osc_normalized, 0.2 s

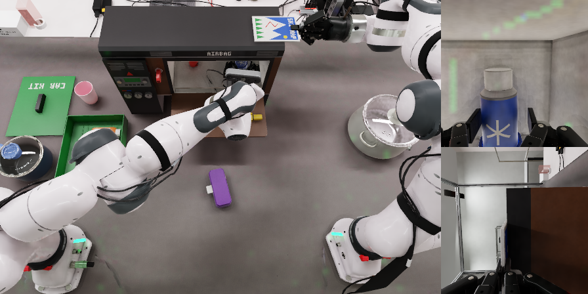R 647 -287 397, -1 100 0, 0 0 -100, 6. L 663 -132 238, 99 -12 -2, -12 -99 -1, 62. Camera -57 0 1049, 39 -4 -92, -3 -100 3

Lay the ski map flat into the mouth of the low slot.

[0.000, 0.000, 0.000, 0.000, 0.000, 0.000, 1.00, 0.000, 0.003, -0.001, 0.000, 0.000, 0.000, -0.41]
